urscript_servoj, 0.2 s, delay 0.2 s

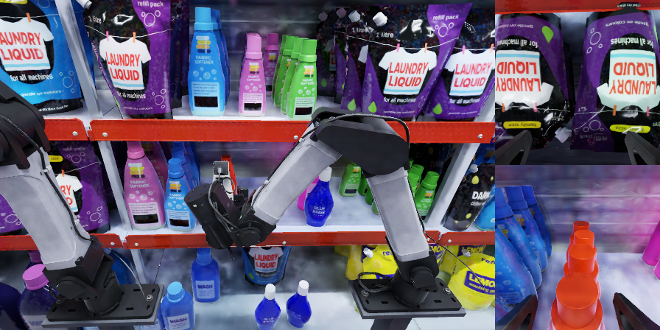R joints 81 118 60 33 77 25, 229 82 128, 99 3 -11, 3 -100 0, 78. L joints 95 94 82 -87 56 -78, 110 588 225, 83 -1 -56, 2 100 0, 92. Camera -326 40 519, 87 -3 -49, -3 -100 1
servoj([1.4057, 2.0649, 1.0503, 0.5742, 1.3427, 0.4385]) # right
rq_move(38) # right
servoj([1.6646, 1.6457, 1.4329, -1.5180, 0.9800, -1.3597]) # left
rq_move(0) # left

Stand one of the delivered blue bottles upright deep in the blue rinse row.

servoj([1.5454, 2.0487, 0.8714, 0.4029, 1.3869, 0.7703]) # right
